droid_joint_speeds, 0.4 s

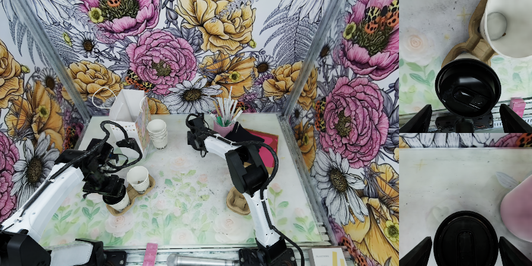R joints 28 130 96 -16 18 21, 536 -75 69, 70 2 -72, 1 -100 -1, 83. L joints -10 72 62 -75 0 0, 210 269 156, 8 -2 -100, -17 -99 0, 83. Camera -135 -59 896, 64 -1 -77, -2 -100 0

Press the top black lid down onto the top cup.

[0.00, 0.00, 0.00, 0.00, 0.00, 0.00, 0.11, -0.01, 0.03, -0.11, 0.09, 0.00, 0.00, 0.13]
